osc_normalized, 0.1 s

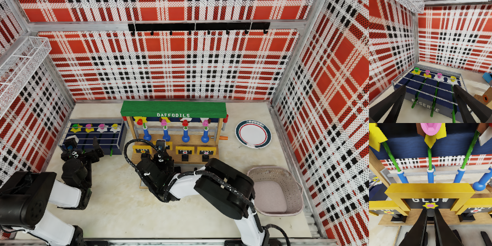R 347 23 114, 95 -3 -30, -4 -100 -4, 13. L 365 343 161, 96 28 -3, 28 -96 7, 93. Camera -130 -72 877, 64 1 -77, 0 -100 -1

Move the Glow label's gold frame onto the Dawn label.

[-0.005, -0.017, 0.025, -0.096, 0.009, 0.100, 1.00, 0.013, -0.101, 0.003, 0.134, 0.017, -0.137, -1.00]
